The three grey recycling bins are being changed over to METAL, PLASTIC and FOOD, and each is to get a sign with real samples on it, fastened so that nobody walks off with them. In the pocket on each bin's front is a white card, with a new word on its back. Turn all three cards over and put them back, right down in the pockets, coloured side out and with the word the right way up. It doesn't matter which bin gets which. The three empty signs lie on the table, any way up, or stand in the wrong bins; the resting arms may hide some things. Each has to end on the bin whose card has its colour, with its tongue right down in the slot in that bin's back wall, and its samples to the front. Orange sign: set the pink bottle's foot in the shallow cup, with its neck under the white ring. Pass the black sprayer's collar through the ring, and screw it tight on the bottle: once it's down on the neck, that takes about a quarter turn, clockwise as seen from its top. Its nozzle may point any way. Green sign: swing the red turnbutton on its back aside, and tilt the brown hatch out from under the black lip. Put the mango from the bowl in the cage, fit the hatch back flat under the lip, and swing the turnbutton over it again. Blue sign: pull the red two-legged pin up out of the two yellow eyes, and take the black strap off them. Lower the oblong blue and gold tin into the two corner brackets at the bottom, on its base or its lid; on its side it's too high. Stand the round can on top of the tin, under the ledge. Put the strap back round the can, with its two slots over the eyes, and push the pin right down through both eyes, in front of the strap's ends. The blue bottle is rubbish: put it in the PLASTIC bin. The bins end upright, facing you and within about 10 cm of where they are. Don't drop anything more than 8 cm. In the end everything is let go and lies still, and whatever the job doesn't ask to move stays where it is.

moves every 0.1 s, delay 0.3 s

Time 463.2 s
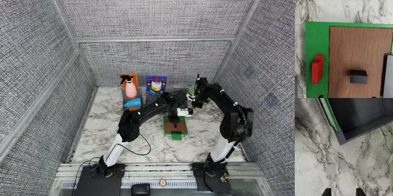C549 R584679387499597526547478586026 L552683356528596504502504400047

L498510491495501503500
L498506495497501502500
L499503498
hold
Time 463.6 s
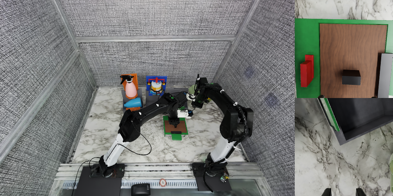C549 R584679387499597526547478586026 L551686353526597499500499400047

L500498501
L500498501
L500498501
L500498501
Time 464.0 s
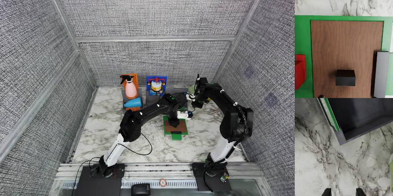C549 R584679387499597526547478586026 L551687352524597497499497400047

hold
hold
L500498501
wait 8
L503507501
L504513501
L505517501
L503516500
L504515500
L504517499
L503520498
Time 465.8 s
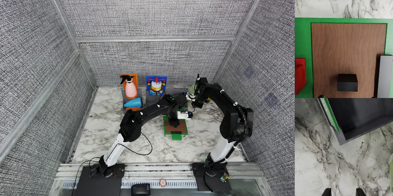C549 R584679387499597526547478586026 L552689353526597498499498400047

L502522498
L502522499
L502524499499499503500
L501523499498499503500
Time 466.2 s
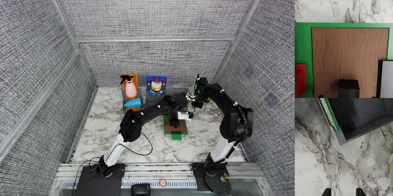C549 R584679387499597526547478586026 L553690353527596499499499400047

L500521498498499503500
L499518498498499503500
L498516498498499503500
L498515498498499503500
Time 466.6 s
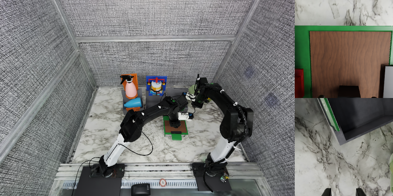C549 R584679387499597526547478586026 L554692353527596499498499400047

L498515498498499503500
L498514498498499503500
L499510498
L499504499
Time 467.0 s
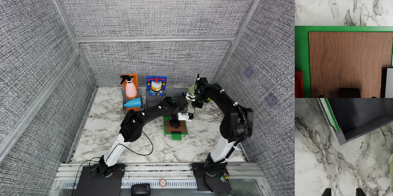C549 R584679387499597526547478586026 L554693353527596499498499400047

hold
hold
hold
hold
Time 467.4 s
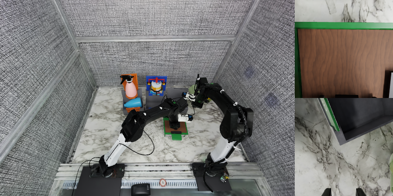C549 R584679387499597526547478586026 L554696352525597497499497400047

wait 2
L500499501501500500460
L500499500500500500460
L500498500500500500474
L500499500500500500478
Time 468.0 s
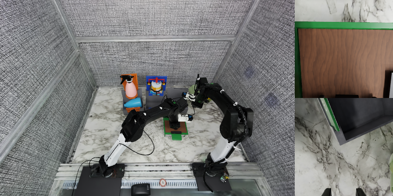C549 R584679387499597526547478586026 L554696352525597497499498400026

L500499500500500500478
L500499500500500500478
hold
hold
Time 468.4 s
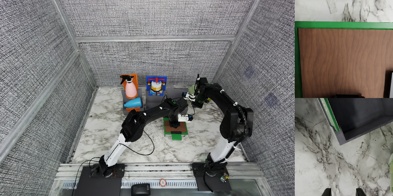C549 R584679387499597526547478586026 L554696352525597498499498400023

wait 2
L501498504504500499490
L503497507508500499490
L502496507510500499490
L503496506510500499490
L501497502509500499490
L499498499507501500490
L499499499505501500490
hold
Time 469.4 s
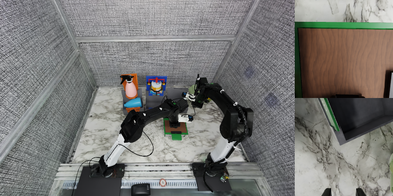C549 R584679387499597526547478586026 L554696352525597502499503400023

L498501503
L498500506502499500490
L498500509
L498500512502498499490
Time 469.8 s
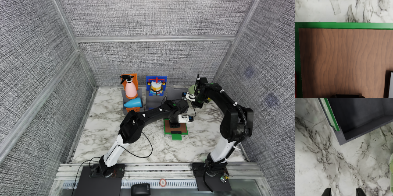C549 R584679387499597526547478586026 L554696353525597505499506400023

L498500513502498499490
L498500516502498499490
L499499516502498499490
L499499516503498498490
L500499513502498499490
L500500510
L501499509
L501499510
L500499510502499498490
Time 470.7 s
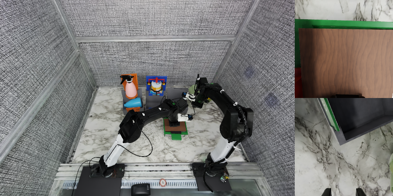C549 R584679387499597526547478586026 L553695355525597508501508400023

L500499510
L500499511502499498490
L500498511502499498490
L500495509502499497490
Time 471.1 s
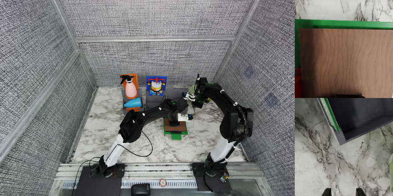C549 R584679387499597526547478586026 L553695356525597508501508400023

L501491507502500497490
L501488505503500496490
L501485504503500496490
L501485504503500496490
L501484504503500496490
L501484504503500496490
L501484504503500496490
L501485504503500496490
L501489504502500497490
L501495503
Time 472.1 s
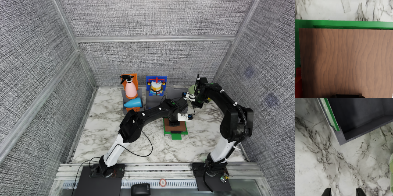C549 R584679387499597526547478586026 L553694356525596508501508400023

L500501503
L500503502
L500503501
L500503500
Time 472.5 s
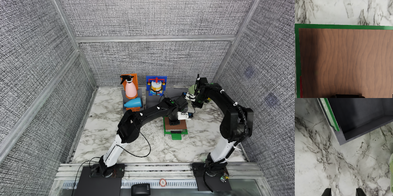C549 R584679387499597526547478586026 L553691357528595510502510401023

L500503499
L500503499
L500503499
L500503499
L500503499
L500503499
L500503499
L500502500
L500502499
L500502499
L500502499
L500502500
L500502500
L500502499
R511496509501503501540 L500497499
R521492519503507503540 L500492500
R530489527504510505538 L500487500
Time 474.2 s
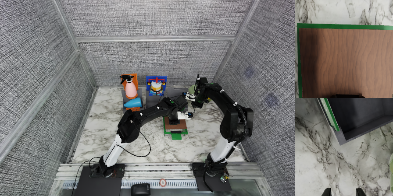C549 R584679387499597526547478586026 L553691357528595510502510401023

R523498519502507505517 L501488500
R520508518500507506509 L500488500
R519513520501507507500 L499489499
R524514529503509508500 L500485499
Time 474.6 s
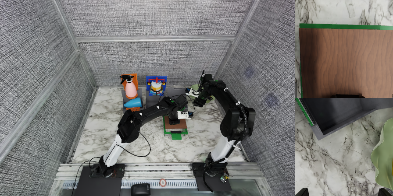C549 R593673395500594533554472579081 L554688357529595511502511401023

R530515533504511509500 L500488500
R531515535506511509500 L499495499
R529515535507510509500 L498500498
R517513526505507507500
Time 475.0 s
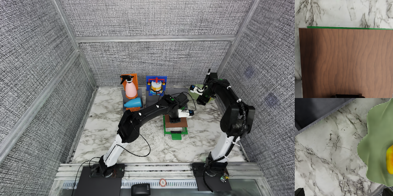C549 R602676402499594535564474572081 L554683357529595511502511401023

R517512527505507507500
R520513530506508508500
R527515535507509509500
R522515526505508507500
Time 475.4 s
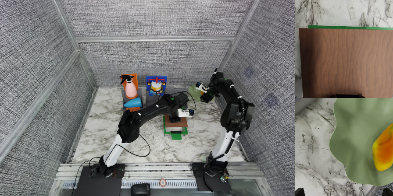C549 R610678408498592539571474565081 L553684357528595510502510401023

R521518525505508507500
R520520527505508507500
R522521532506508508500
R518520526505506507500
